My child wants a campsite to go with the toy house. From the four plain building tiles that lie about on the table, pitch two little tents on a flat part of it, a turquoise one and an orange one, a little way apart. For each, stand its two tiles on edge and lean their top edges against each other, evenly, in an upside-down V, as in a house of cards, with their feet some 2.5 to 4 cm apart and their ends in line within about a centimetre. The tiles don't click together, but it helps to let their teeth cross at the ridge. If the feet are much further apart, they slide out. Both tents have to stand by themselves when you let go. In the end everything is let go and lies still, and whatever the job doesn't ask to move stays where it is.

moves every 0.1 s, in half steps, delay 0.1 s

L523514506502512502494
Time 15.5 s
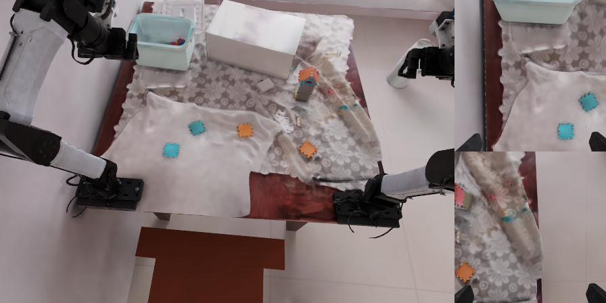C563 R624633373503589545600500494095 L429634387504590544600499492095

L545530511504524504494
L577564506499542508488
L599582500495556511491
L614602492489566513495
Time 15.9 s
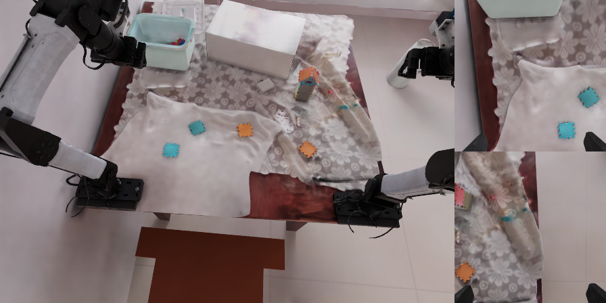C563 R624633373503589545600500494095 L438644386508592539597502476081

L620618492486570516500
L623630487482574516500
L623636485482576516500
L612636476478580518500
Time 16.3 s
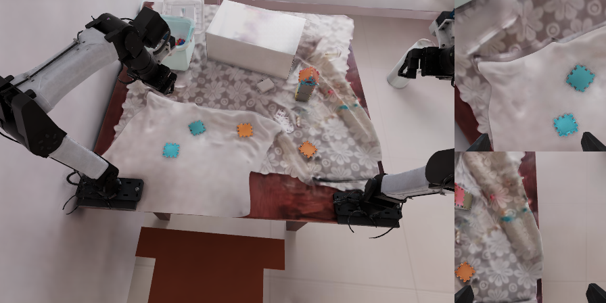C563 R624633373503589545600500494095 L453662383510596526584506446081

L603638469476582521500
L588628473476574519500
L576616478478566516500
L557592486481550512500
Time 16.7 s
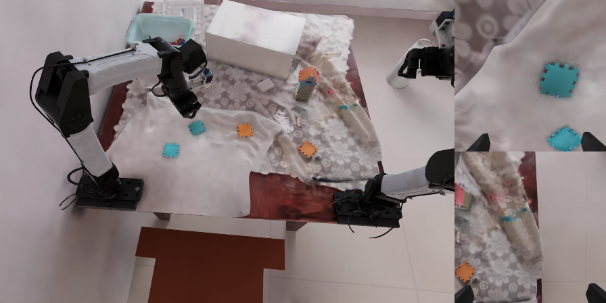C563 R624633373503589545600500494095 L469688378502600506554504416081

L548570493487536507500
L534542496492524503500
L521524494494514501500
L513510493496510500500
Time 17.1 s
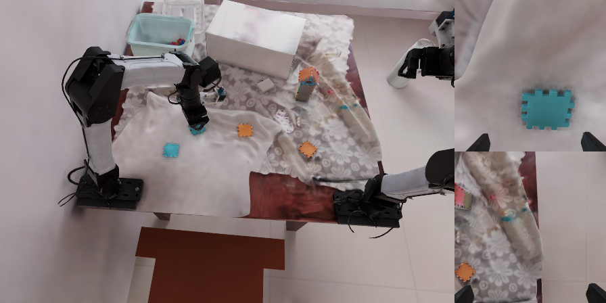C563 R624633373503589545600500494095 L473698378498600501543501410081

L509504493496506500500
L507502491496506500500
L507502491496504500500
L505502491496504500500
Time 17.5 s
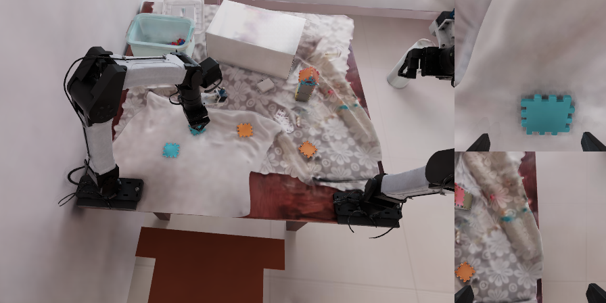C563 R624633373503589545600500494095 L474699378499600501541501409081

L505502489496504500500
L505502491
L504500496
hold
hold
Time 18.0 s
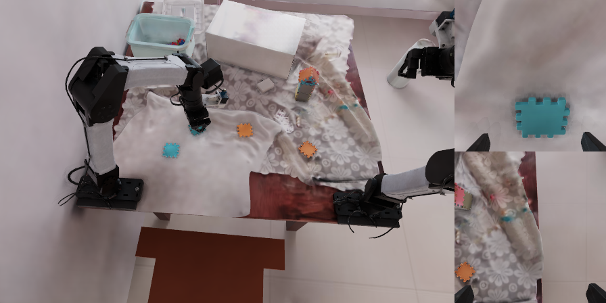C563 R624633373503589545600500494095 L475699377499600500540500408081

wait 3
L512506503505502493500
L527514507510502485500
L522524502509502485494
L512530495505502489494
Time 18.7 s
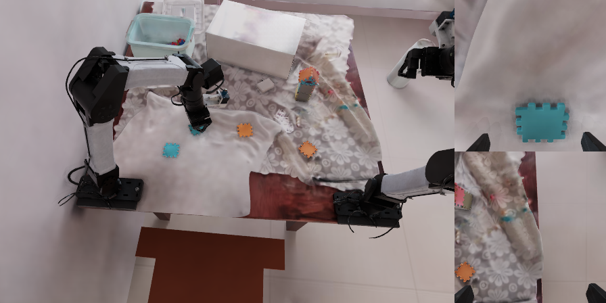C563 R624633373503589545600500494095 L476701377502600501539500408078

L499524490502502496488
L493520489500500500489
L493514491500500502493
L493512493
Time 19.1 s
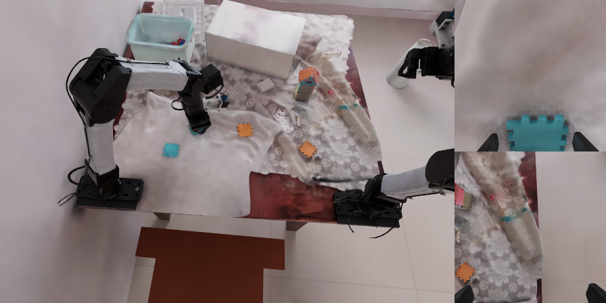C563 R624633373503589545600500494095 L476704376503600501539500408065

L495510494
L495510494
L493510495
L493510495
L494506497
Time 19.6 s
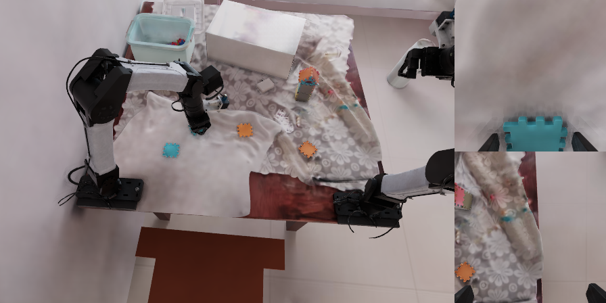C563 R624633373503589545600500494095 L475705375502600500538499408065

hold
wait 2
L500500502500500500494
L500500502500500500494
L500500500500500498488
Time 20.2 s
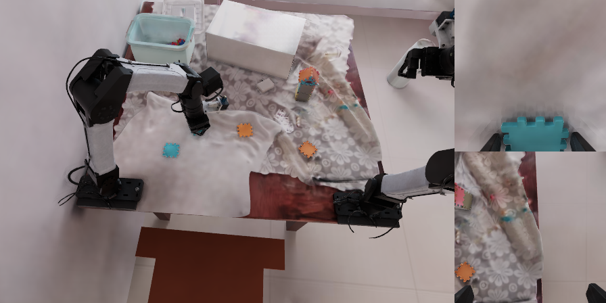C563 R624633373503589545600500494095 L475705375502600501538501407059

L500500498498500498488
L500500498498500500488
L500500496498500500488
L500500496498500500494
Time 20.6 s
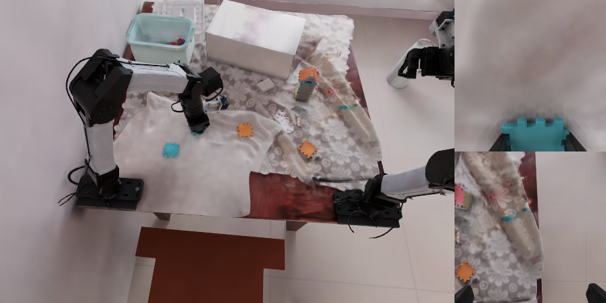C563 R624633373503589545600500494095 L475705376502600502538501407050

L500500496498500500494
L500488496498500500494
L500474498498500498504
L504458481494490503500
L506442463491480507500
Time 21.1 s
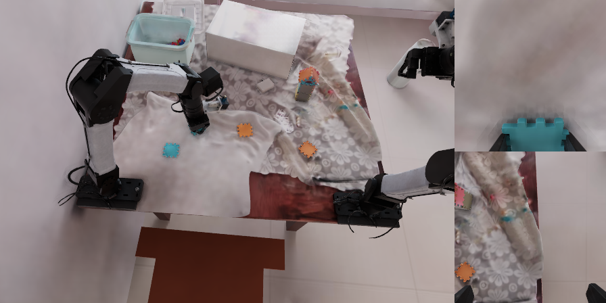C563 R624633373503589545600500494095 L475705374501600500539499408050

L549434449497480506500
L586434435502486502500
L618450419504494498500
L630476412504498498500
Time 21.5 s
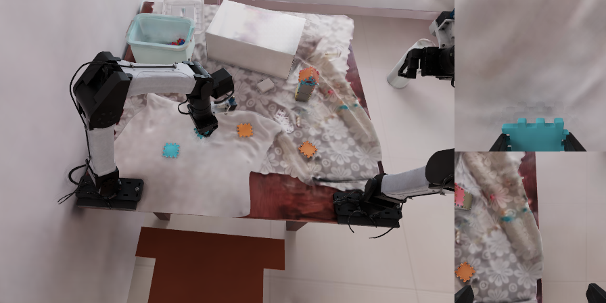C563 R624633373503589545600500494095 L488696365502600499541499409050

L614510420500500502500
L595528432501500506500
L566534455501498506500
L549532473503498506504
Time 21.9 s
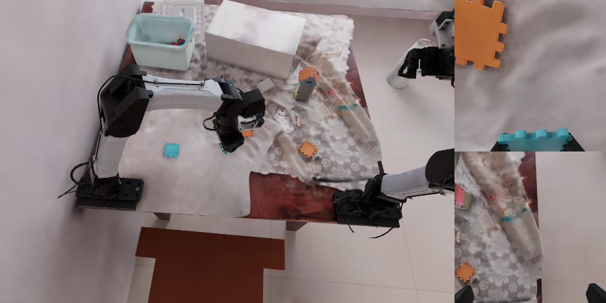C563 R624633373503589545600500494095 L505699351502600498537498407045

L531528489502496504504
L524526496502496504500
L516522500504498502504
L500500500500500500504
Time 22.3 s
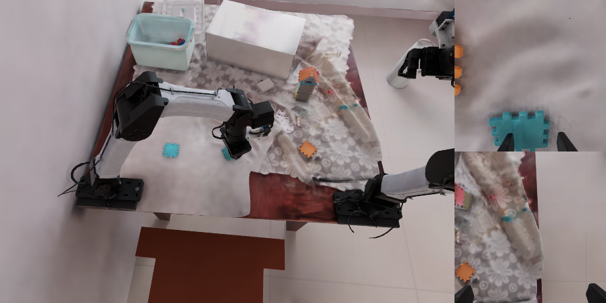C563 R624633373503589545600500494095 L507703349499600497538498407038

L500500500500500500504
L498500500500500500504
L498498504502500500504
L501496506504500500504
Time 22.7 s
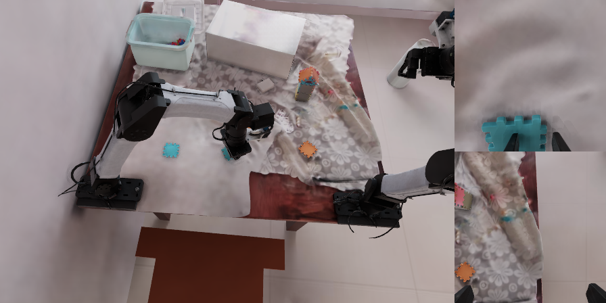C563 R624633373503589545600500494095 L507704348498600495538496408028

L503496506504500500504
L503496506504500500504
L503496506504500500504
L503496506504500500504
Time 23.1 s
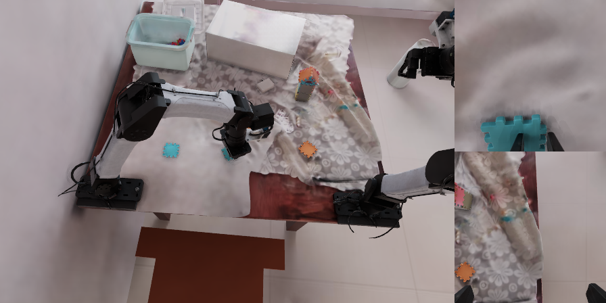C563 R624633373503589545600500494095 L507704348498600495538496408020

L503496506504500500504
L503496506502500500504
L502496504502500500504
L502496504502500500504
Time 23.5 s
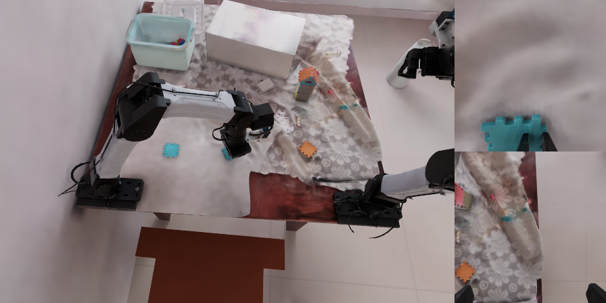C563 R624633373503589545600500494095 L507704348498600495538496408012

L502496504502500500504
L502496504502500500504
L502496502500500500504
L500498500500500500504
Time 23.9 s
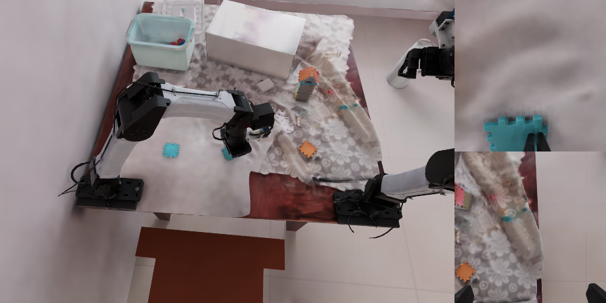C563 R624633373503589545600500494095 L508704348499600496538497407003

L498500500500500500504
L498502498500500500504
hold
R484508500500512504494 L498490498
R466518498501522508494 L498478498
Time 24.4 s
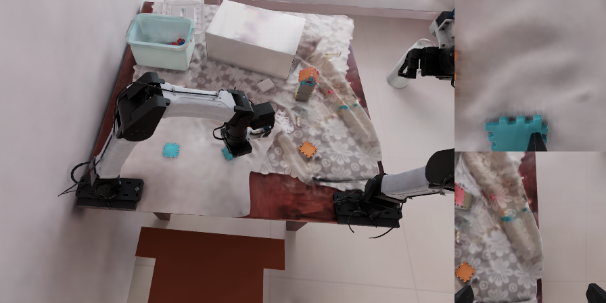C563 R624634373503589545600500493093 L508704348499600496538497407000

R423536490497518510488 L490466501500488500540
R388542486497510512491 L486456503502476498540
R361548482493500515495 L471452507502466496540
R353554483492496517500 L459450510504458496529
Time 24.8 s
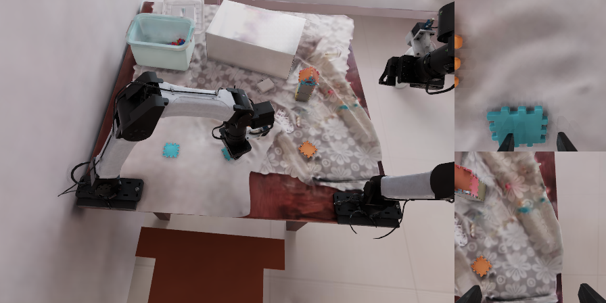C563 R610641371498592540600505494081 L506701348498600496542497409043

R350560485487494513500 L435458511502452498533
R346564486485492512500 L419470516502446500519
R346568484483492508500 L406478520502442500507
R346574484480492504500 L406480520504442500500
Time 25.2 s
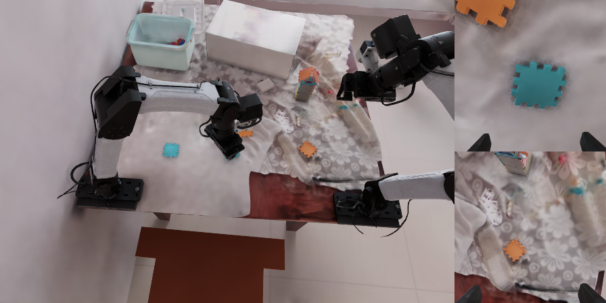C563 R580652365487595528599511508081 L494695349498600497563498423079

R349578479480490498500 L406484522506442497500
R349578477481490496500 L408488522506442495500
R355578475483488490500 L404494522506440495500
R357574475485488488500 L406498522506440495500
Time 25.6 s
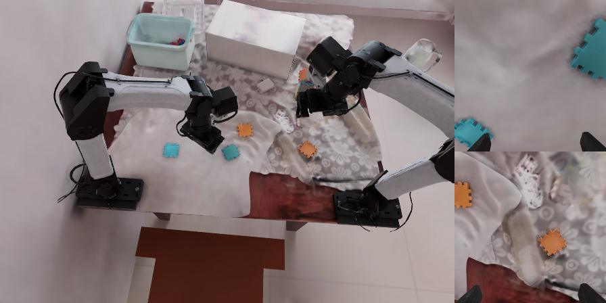C563 R555667359489599512598509518081 L478692351499600497583500444079

R357568479488488485500 L414502523506440495500
R359566478490486483500 L422506522506440495500
R359570478492486483500 L432512519506444497500
R361576476494484481500 L437518517506446497500
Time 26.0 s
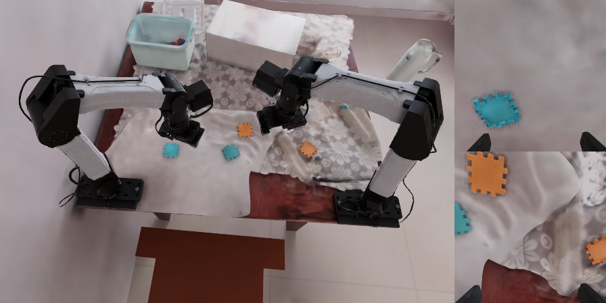C563 R534679355496600504596503528081 L465693353500600499594500467079

R373572481498488484500 L449520515506454497500
R388568484501490486500 L459522514506462497500
R418556488501494490500 L471522513504472498500
R439548492503496492500 L477522510504478498500
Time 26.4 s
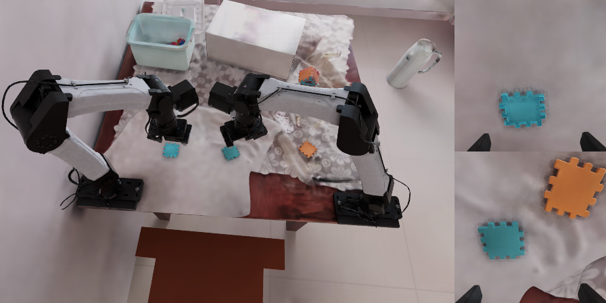C563 R510691353499600502593500536081 L457695355500600500599500488079

R473540493501498490500 L483520506502486500500
R493532493501500488500 L486518501502490500500
R505520493501500488500 L490512501502494500500
R510512495501500490500 L492510501
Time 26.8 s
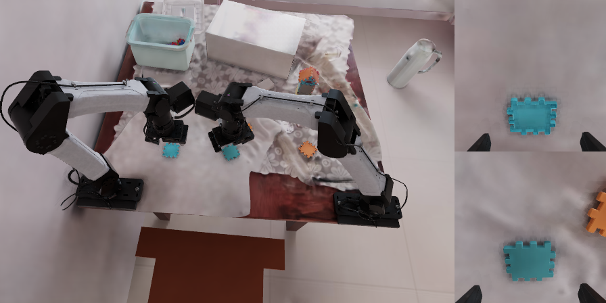C563 R504697352500600501593499538081 L454698355499600499600501494079

R508508495501500492500 L494506503
R508506495501500492500 L494504505
R508506495501500492500 L494504503
R508506495501500492500 L492504503
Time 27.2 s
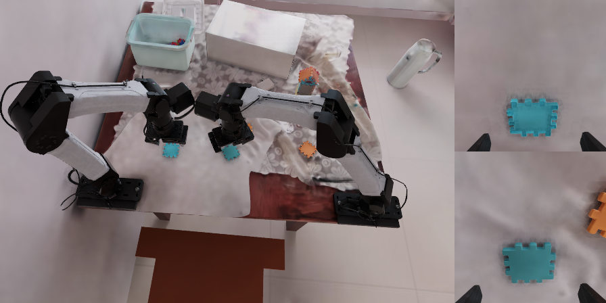C563 R504698352501600501593499538081 L454699355500600499600500494079

R508506495501500492500 L494502503
R508506497501500494500 L496500502
R506504499
hold
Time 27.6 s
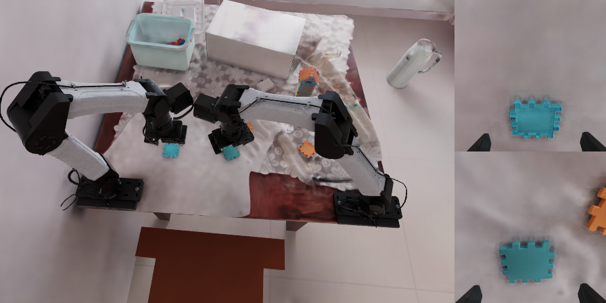C563 R504698351504600502592496538081 L454699355500600500600500496079

hold
hold
hold
R479510510505498512500 L509510505508498495500
R460518520510496523500 L517518510513494491500
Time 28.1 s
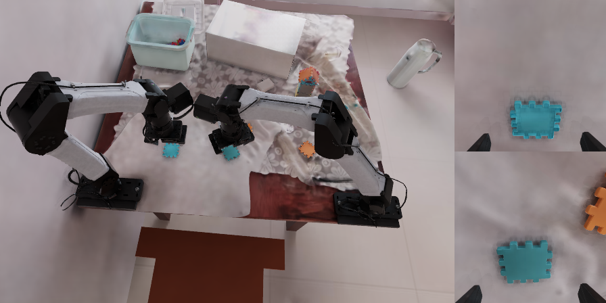C563 R504698352504600503593495538081 L454699355500600501600500496079

R468530517508496519494 L517526508513496491494
R481530512506496516494 L517526504509500491494
R495516507503498508488 L508524495504504496488
R506512501500498502488 L499522488498504502490
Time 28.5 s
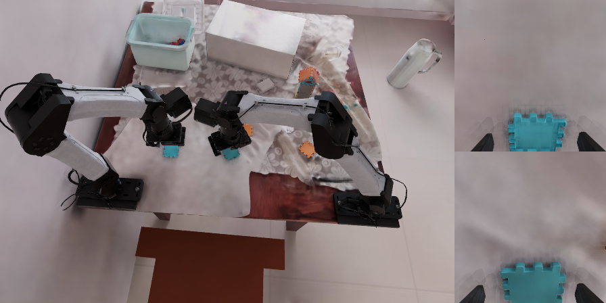C563 R503705352500600504593498538074 L453703356502600505600498499072

R504502502500498502492 L501516490498504502494
R502502502 L503512494
L505510493
L506508495
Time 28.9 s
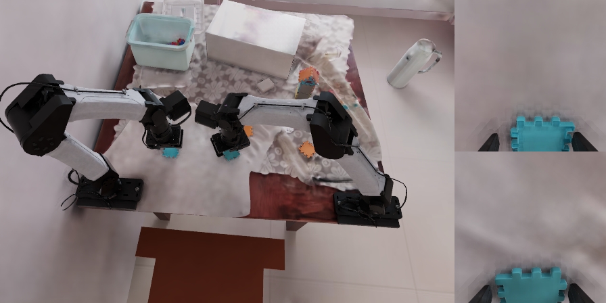C563 R503706352501600504593498538065 L452705355502600504600498499065

L503508494
L503508494
L503508494
L501508494
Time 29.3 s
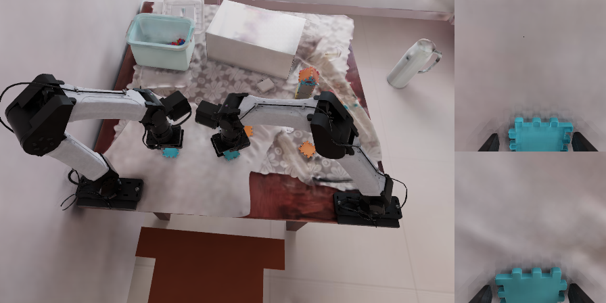C563 R503706352500600504592498538065 L453705355502600504600498498065

L500506496
hold
hold
hold
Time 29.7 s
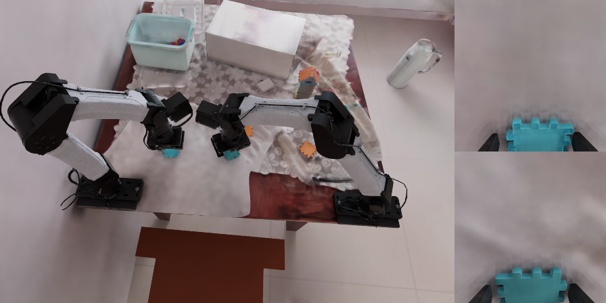C563 R503706352500600505592499539065 L453706354501600504600499498065

L500502496
L499504494
L499504494
L499504494
R500500500500500500494 L499504494498500500494
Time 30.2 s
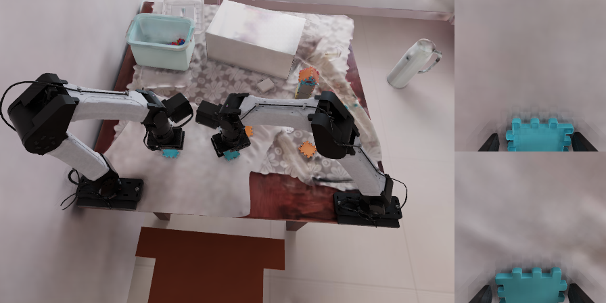C563 R503706352500600505592499539065 L453706354501600505600499497065

R500500500500500500494 L499504494496498498494
R498500500500500500488 L501504494496500498488
R498500500500500500488 L500502496496500498488
R498500500500500502488 L500502496496500498488
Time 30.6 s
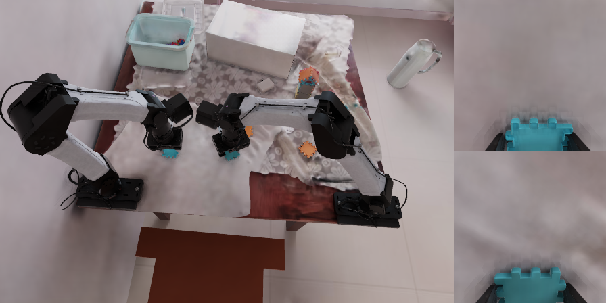C563 R504706352500600505592498539051 L453706354500600505600500497051

R498500500500500502488 L500502496498500498488
R498500500500500500488 L500502498498500500488
R500500498500500500494 L500502498498500500494
R500500500500500500494 L500502498498500500494
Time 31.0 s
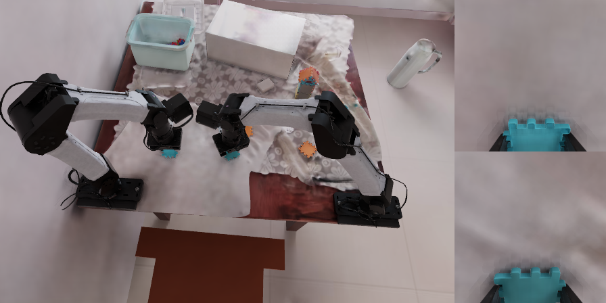C563 R504706352500600505592498539050 L453706354500600505600500497050

R498488500500500500494 L500490498498500500494
R498476500500500500504 L500478498498500500504
R474464517514492515500 L505472491495508494500
R447452534527482529500 L513466487491516489500
R441436532540474540500 L531454487492528477500
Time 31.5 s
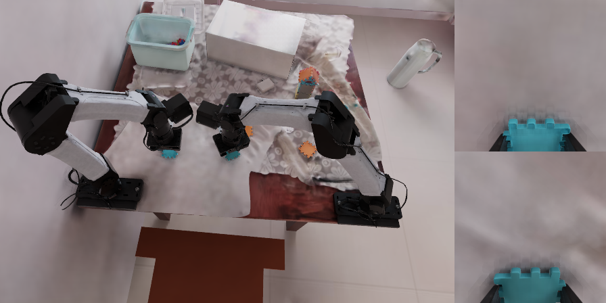C563 R503706352499600505591499541050 L453706353501600502600499496050

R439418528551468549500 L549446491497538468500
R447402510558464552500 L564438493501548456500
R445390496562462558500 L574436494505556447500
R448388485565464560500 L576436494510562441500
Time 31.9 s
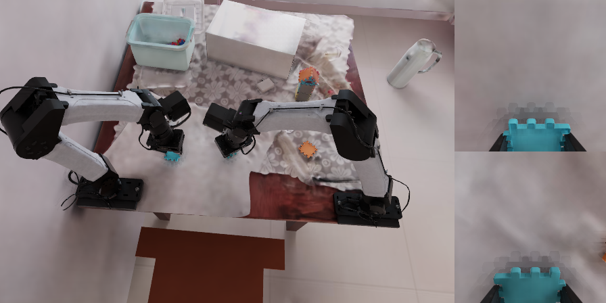C563 R502701352482596521584504554050 L458702349514599495597486480050

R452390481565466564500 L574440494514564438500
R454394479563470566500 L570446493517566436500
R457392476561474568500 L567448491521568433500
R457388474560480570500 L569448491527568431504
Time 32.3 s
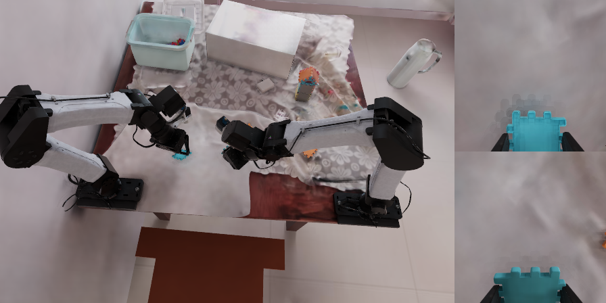C563 R503694345457583537570504571050 L466696346537592490581463454046

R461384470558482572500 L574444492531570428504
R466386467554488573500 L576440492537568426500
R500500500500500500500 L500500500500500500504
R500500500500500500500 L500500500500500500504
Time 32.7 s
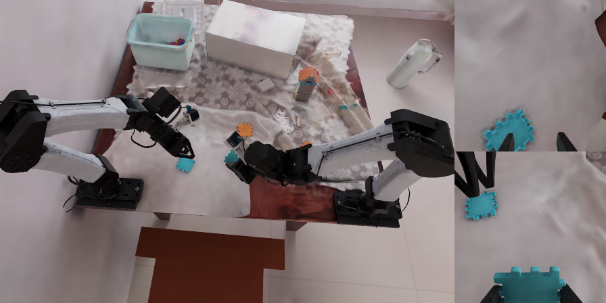C563 R505691336436562546559501581050 L472694342557580482551448431037

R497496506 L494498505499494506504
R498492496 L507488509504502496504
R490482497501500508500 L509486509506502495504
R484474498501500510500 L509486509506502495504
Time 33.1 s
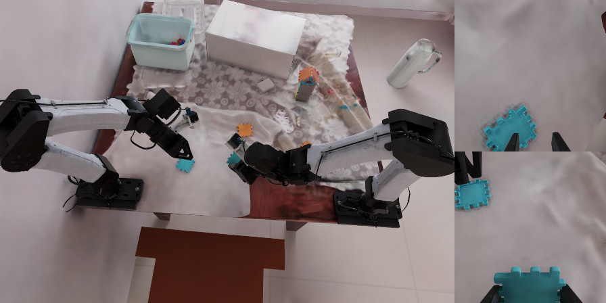C563 R506693338441567545560499580050 L471696342553583481556449435028

R484474498501500510500 L509486509506502495504
R484474498501500510500 L509486509506502495504
R484474498501500510500 L509486509506502495504
R484476498501500510500 L509486507506502495504
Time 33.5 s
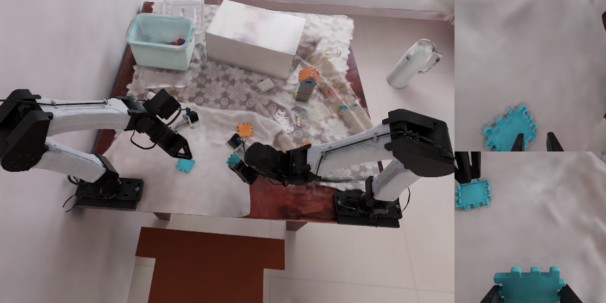C563 R506693338441567545560499580050 L471696342553583481556449435020

R484476500501500510500 L509486509506500495504
R486476501501500510500 L507486507504500496504
R488480503501502508500 L505490506504500496504
R490486503 L502492504502500498504
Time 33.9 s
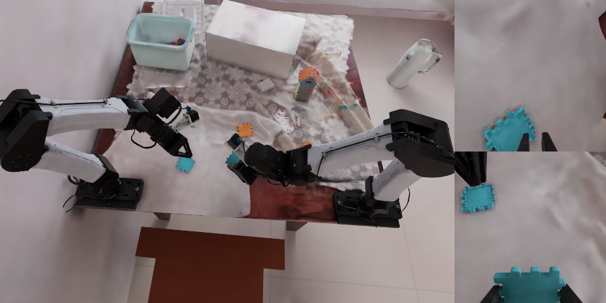C563 R505691338439565545560501580050 L472695343554582482555449434011

R496494502 L502496502502500498504
L500498500500500500504
R504504502 L500500500500500500504
R504504502 L500500500500500500504
